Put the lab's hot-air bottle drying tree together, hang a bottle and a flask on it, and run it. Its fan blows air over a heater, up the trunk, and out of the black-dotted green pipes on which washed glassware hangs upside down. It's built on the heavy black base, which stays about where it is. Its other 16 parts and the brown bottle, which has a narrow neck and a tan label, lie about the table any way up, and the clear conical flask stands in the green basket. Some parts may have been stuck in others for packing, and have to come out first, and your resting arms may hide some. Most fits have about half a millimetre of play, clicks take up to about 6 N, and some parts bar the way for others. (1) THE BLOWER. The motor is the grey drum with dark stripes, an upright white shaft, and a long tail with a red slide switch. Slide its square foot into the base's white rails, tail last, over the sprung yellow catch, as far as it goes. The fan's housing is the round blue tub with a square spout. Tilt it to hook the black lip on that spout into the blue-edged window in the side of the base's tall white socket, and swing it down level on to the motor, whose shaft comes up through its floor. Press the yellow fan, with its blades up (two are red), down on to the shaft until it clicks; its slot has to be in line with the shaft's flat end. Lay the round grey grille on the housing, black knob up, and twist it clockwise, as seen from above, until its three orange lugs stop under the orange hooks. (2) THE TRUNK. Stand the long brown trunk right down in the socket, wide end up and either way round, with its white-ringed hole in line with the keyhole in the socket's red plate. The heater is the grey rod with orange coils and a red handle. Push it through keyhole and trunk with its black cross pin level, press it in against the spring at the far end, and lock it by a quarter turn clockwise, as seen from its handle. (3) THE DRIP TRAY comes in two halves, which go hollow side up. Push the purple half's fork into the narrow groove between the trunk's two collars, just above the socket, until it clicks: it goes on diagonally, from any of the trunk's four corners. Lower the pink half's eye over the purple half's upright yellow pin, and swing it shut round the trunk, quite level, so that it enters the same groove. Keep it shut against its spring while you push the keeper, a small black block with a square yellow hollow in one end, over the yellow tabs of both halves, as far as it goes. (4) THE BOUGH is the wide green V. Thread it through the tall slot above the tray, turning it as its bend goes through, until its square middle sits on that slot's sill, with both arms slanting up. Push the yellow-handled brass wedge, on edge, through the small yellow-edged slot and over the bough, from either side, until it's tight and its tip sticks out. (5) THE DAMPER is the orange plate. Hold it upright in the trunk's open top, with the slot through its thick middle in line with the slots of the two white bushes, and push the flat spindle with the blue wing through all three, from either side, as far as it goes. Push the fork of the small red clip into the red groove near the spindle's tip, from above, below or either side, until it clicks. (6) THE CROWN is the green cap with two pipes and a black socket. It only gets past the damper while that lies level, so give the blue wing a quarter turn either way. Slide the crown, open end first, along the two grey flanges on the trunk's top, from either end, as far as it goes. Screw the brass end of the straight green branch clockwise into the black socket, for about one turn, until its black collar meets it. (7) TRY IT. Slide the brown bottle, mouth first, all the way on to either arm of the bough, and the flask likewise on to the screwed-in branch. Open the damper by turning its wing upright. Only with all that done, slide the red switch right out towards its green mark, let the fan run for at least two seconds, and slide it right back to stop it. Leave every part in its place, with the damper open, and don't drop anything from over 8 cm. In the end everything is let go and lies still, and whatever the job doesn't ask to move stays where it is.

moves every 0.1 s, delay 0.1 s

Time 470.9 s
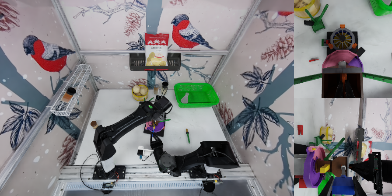C550 R507675330471499596498400499029 L515670361513585551598498478003

L499503500
L499503500
L499503500
L499503500
L499503500
L499503499
L499503500
L499503500
L498503500
R500499501 L498504500
R500500502 L497504500
R501500503 L497504500
R501500504 L498504500
R501500504 L498504500
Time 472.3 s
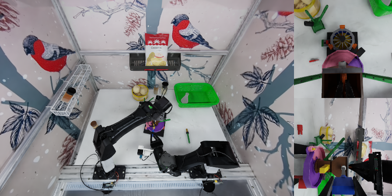C550 R507675331471499596498400499029 L515670361513584552597499477003

R501500505 L498504500
R502500506 L498504500
R502500507 L498503499
R502500506 L498503499
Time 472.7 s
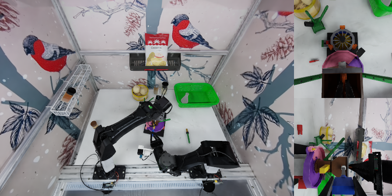C550 R507675331470499596498400499029 L515670361513584552597499477003

R502500506 L499503499
R502500506 L499503500
R502500506 L499503500
R502500506 L499503499
R502500506 L499503499
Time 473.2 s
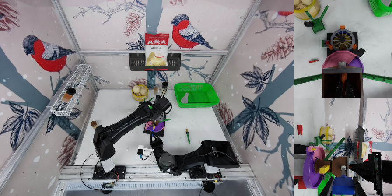C550 R507675331470500595498400499029 L515670362513584552597498478003

R502500505 L499503499
R502500505 L499503499
R502500505 L499503499
R502500505 L499503499
R502500505 L499503499
R502500505 L499503499
R502500505 L499502499
R501500504 L499503499
R501500503 L499503499
R500499502 L499502498
R500499501 L499502498
L500500498
L499500498
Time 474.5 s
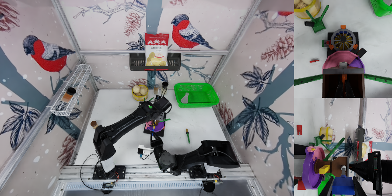C550 R507675332470500595498400499029 L515671362513584552598499478003

L499500498
L498501498
L498501498
L498501498
L499501498
L498501498
L498501498
L498501498
L498501498
L498501498
L498501498
L499501498
L498501498
L498501498
L498501498
R500499501 L498501498
R500499502 L499501498
R500499503 L498501498
R501499505 L498501498
R501499506 L498501498
R501499507 L498501498
R502499507 L498501498
R502499507 L498501498
R502499507 L498501498
R502499507 L499501498
R502499507 L499501498
R502499507 L498501498
R502499507 L499501498
R502499507 L498501498
R502499506 L498501498
R502499506 L498501498
R502499507 L499501498
R502499507 L498501498
R502499506 L498501498
R501499504 L499501498
R500499501 L499501497
L499500498
R501499502 L498500498
R500499502 L498500497
R500499502 L499499497
L498499497
R500499502 L498499498
R501499502 L498499498
R501499503 L498498497
R501499503 L498498497
R501499504 L498499497
R501499504 L498499498
R501499505 L498498497
R501499505 L498498497
R501499505 L498499498
R501499505 L498499497
R501499505 L498499497
R501499504 L498498497
R501499504 L498498497
R501499504 L498499497
R501499504 L498498497
R501499504 L498499497
R501499504 L498499497
R501499504 L498499497
R501499504 L498499497
R501499504 L498499497
R501499502499500501490 L499499498
R500499499 L499499499
L499499499
L499498498
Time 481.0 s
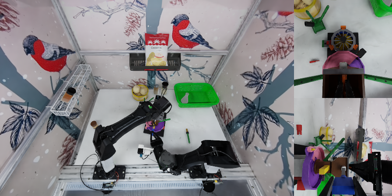C550 R507675332470500595498400499029 L515671362513584552598498478003

R500500500 L499499499
R501500501 L499498499
L499499498
R501500502 L499498498
R501500503 L499499498
R501500503 L499499498
R501500503 L499499499
R501500503 L499499499
R501500503 L499498498
R501500503 L499498498
R501500503 L499499498
R501500503 L499499499
R501500503 L499499498
R501500503 L499498498
R501500503 L499498498
R501500503 L499499498
R501500503 L499499499
R501500503 L499498498
R501500503 L499499498
R501500502 L499498498
R501500500 L499497498
R501501500 L499497498
R501501501 L499497498
R501502501 L499496498
R501502502 L499496498
R501501501 L500496498
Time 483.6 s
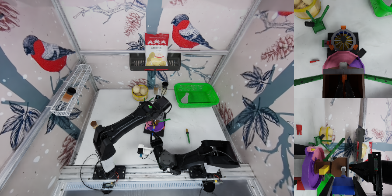C550 R507675333470500595498400499029 L515671362513585552598499478003

R499501499 L501497498
R498501497 L502498498
R498500497 L502498498
R498500497 L503499498
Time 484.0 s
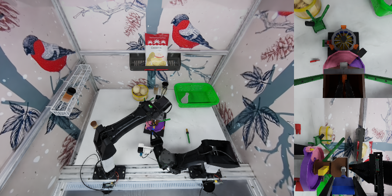C550 R507675334470500596497400499029 L515671362512585552598499478003

R497500497 L503499498
R498499497 L502499498
R499499496 L501499498
R501499496 L499499499
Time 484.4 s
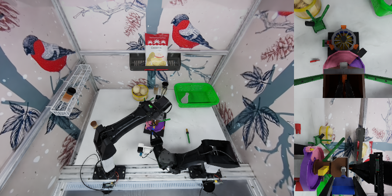C550 R507675334471500596498400499029 L515671362512585552598499478003

R502499496 L498499499
R503500496 L498499499
R504500496 L497499499
R502500496 L498499499
